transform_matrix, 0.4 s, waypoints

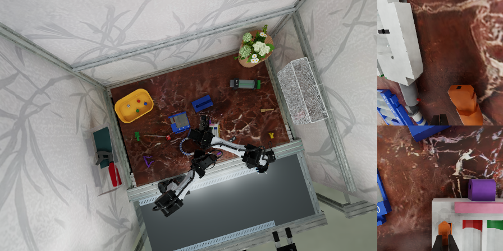R 302 19 65, 36 -9 -93, -26 -97 -1, 5. L 170 84 51, 45 -11 -88, -83 32 -46, 0. Camera 285 116 1378, 5 -1 -100, -27 -96 0
right matrix: 0.899 -0.257 0.355 0.302 -0.242 -0.966 -0.088 0.019 0.366 -0.007 -0.931 0.065; gripper: 0.005
left matrix: -0.335 -0.826 0.453 0.170 -0.941 0.319 -0.113 0.084 -0.051 -0.464 -0.885 0.051; gripper: 0.000

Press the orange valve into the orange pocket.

right matrix: 0.902 -0.253 0.351 0.301 -0.236 -0.967 -0.092 0.017 0.363 0.000 -0.932 0.065; gripper: 0.001
left matrix: -0.331 -0.781 0.529 0.196 -0.944 0.272 -0.188 0.046 0.003 -0.562 -0.827 0.067
